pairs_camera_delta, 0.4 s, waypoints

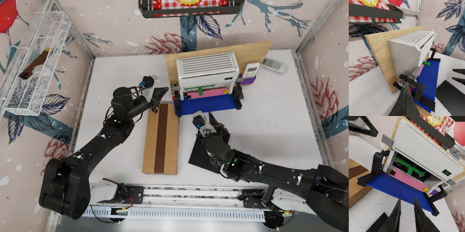R 126 -3 732, -13 -81 57, 80 -42 -42, 25. L -34 -102 737, 78 -52 35, 62 69 -37, 0. Camera 853, -8 -39 -92

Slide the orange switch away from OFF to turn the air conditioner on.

R: position x=+4 y=+6 z=+5 rotation rx=-0.4 ry=+0.4 rz=+0.0 | L: position x=+1 y=-2 z=-3 rotation rx=+1.1 ry=+0.0 rz=+0.2
